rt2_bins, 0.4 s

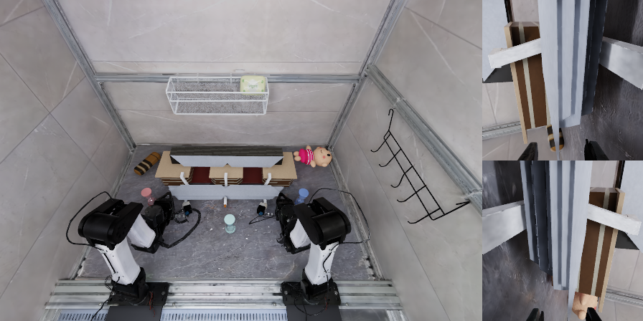R 364 -242 56, 96 -1 -28, 28 0 96, 32. L 367 266 56, 96 0 -28, -28 1 -96, 33. Camera -125 -53 888, 65 -1 -76, 0 -100 0

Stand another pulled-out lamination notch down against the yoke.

0 132 128 128 129 127 127 164 132 128 128 128 128 128 165
